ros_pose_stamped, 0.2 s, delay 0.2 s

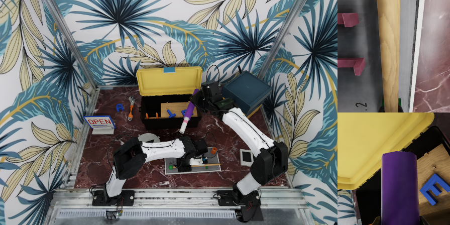R 415 -99 255, 67 36 -65, -29 -68 -67, 34. L 144 -38 46, -2 3 -100, -100 -6 1, 9. Camera -146 11 974, 56 2 -83, 0 -100 -2
right_pose: {position: {x: 0.4148, y: -0.0991, z: 0.2552}, orientation: {x: -0.868, y: 0.270, z: -0.293, w: 0.297}}
right_gripper: {position: 0.0341}
left_pose: {position: {x: 0.1438, y: -0.0382, z: 0.0456}, orientation: {x: -0.727, y: 0.687, z: 0.015, w: 0.004}}
left_gripper: {position: 0.0091}

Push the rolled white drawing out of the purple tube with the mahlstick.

right_gripper: {position: 0.0230}
left_pose: {position: {x: 0.1443, y: -0.0410, z: 0.0290}, orientation: {x: -0.727, y: 0.686, z: 0.007, w: 0.003}}
left_gripper: {position: 0.0000}
